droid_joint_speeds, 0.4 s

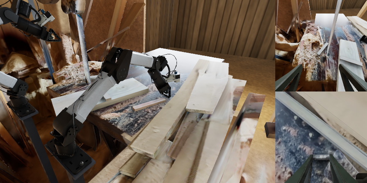R joints 0 151 131 -45 20 36, 599 -294 16, 39 -36 -85, -66 -75 1, 43. L joints 18 51 64 -48 16 10, 272 268 317, 85 -2 -53, -2 -100 1, 92. Camera -148 -677 485, 68 56 -48, 63 -77 0

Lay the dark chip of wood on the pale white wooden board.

[0.00, -0.02, 0.08, -0.09, 0.00, 0.00, 1.00, 0.00, 0.00, 0.00, 0.00, 0.00, 0.00, 0.00]
